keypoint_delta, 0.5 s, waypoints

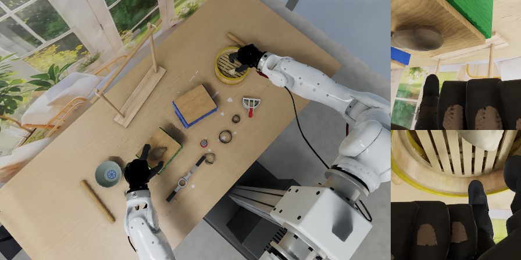R 189 1042 505, -52 82 -26, 43 -2 -90, 26, tips -7 -134 177, 0 -180 182, 3 -140 115, 13 -136 104, 23 -130 90. L -154 966 83, 54 71 45, -65 2 76, 56, tips -45 119 185, -42 197 187, -9 137 114, 2 136 103, 13 133 91. Camera 1130, 1 98 20, 100 -1 0

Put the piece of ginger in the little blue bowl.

R500500500498500504502500496 L503505511500499500494503507
